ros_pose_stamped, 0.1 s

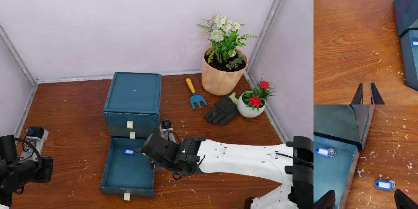R 230 -58 106, 59 8 -81, 9 -100 -3, 79. L 198 310 172, 62 -9 -78, -15 -99 -1, 13. Camera -115 4 776, 65 -6 -76, -9 -100 0
right_pose: {position: {x: 0.2298, y: -0.0575, z: 0.1063}, orientation: {x: -0.949, y: -0.037, z: -0.311, w: 0.030}}
right_gripper: {position: 0.0792}
left_pose: {position: {x: 0.1979, y: 0.3104, z: 0.1718}, orientation: {x: 0.940, y: -0.072, z: 0.333, w: 0.021}}
left_gripper: {position: 0.0125}

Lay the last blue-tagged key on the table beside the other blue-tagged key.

right_pose: {position: {x: 0.2348, y: -0.0268, z: 0.1184}, orientation: {x: -0.925, y: -0.002, z: -0.380, w: 0.023}}
right_gripper: {position: 0.0795}
left_gripper: {position: 0.0120}
